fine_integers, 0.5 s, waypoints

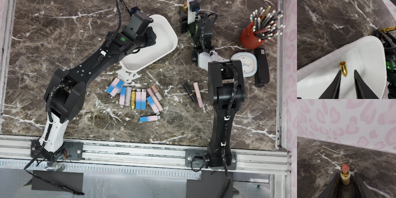R 609 -175 17, 88 37 -29, 38 -92 -1, 35. L 472 -40 37, 39 -41 -83, 14 -86 49, 31. Camera 130 -51 998, 10 0 -100, 6 -100 0
60881,-17504,1725,-23054,-4480,-17072,3549,47181,-4016,3652,25965,3267,4773,3080

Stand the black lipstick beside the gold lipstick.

56949,-18743,3725,-23083,-4566,-17041,3664,45125,-3138,13652,25099,1978,5535,3134
